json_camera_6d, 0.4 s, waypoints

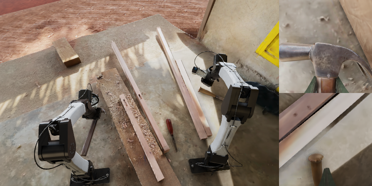R 418 -80 985, -9 18 98, 49 -85 20, 0. L -268 143 930, 6 34 94, 100 4 -8, 27. Camera 892, -3 -56 -83
{"right": {"position": [0.418, -0.080, 0.985], "rotation": [-0.868, -0.497, 0.009, 0.488, -0.850, 0.198], "gripper": 0.000}, "left": {"position": [-0.268, 0.143, 0.930], "rotation": [0.065, -0.938, 0.341, 0.996, 0.040, -0.080], "gripper": 0.027}}

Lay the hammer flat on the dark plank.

{"right": {"position": [0.424, -0.076, 0.982], "rotation": [-0.871, -0.492, 0.011, 0.483, -0.852, 0.201], "gripper": 0.041}, "left": {"position": [-0.272, 0.118, 0.904], "rotation": [0.065, -0.953, 0.297, 0.996, 0.045, -0.075], "gripper": 0.017}}
